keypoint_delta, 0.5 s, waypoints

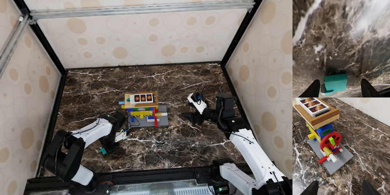R 197 727 400, -69 51 51, 60 0 80, 61. L -200 904 264, -20 97 -15, 60 0 -80, 60. Camera 927, 0 84 54, 100 0 0

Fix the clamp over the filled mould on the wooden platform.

R500500500497500497503500504 L498506503496499501502500494
